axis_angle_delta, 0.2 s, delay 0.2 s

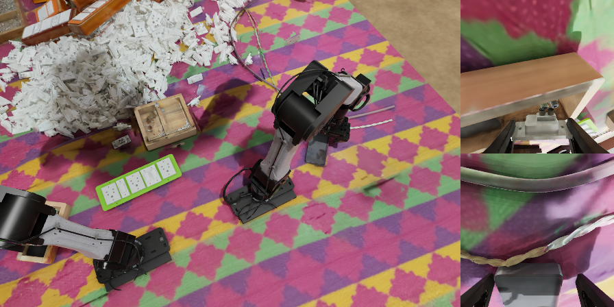R 72 -465 25, -3 0 -100, -69 -73 2, 86. L 184 372 48, 6 -39 -92, 81 -52 28, 55. Camera -197 4 864, 38 -19 -91, -45 -90 1

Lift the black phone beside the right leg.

right position: 0.2 0.6 -0.6; rotation: 0.68 -0.31 0.66 1.5; gripper: 8.7
left position: 0.0 -0.6 -0.2; rotation: -0.84 0.51 -0.21 1.0; gripper: 4.2
